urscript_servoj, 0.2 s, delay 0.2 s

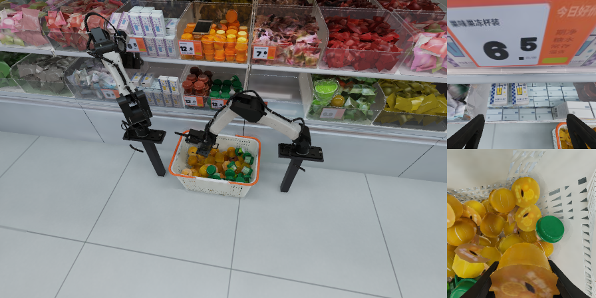R joints 90 151 98 -21 21 7, 54 105 241, 35 25 -90, 93 -21 30, 56. L joints 41 40 65 -67 34 26, 192 442 686, 83 -2 -55, -2 -100 1, 94. Camera -677 -130 1198, 62 10 -78, 15 -99 -1
servoj([1.5793, 2.6425, 1.7042, -0.3662, 0.3625, 0.1285]) # right
rq_move(103) # right
servoj([0.7128, 0.7011, 1.1292, -1.1638, 0.5926, 0.4551]) # left
rq_move(0) # left

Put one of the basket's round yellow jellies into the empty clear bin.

servoj([1.6020, 2.2901, 1.4438, -0.5206, 0.5240, 0.1782]) # right
rq_move(111) # right
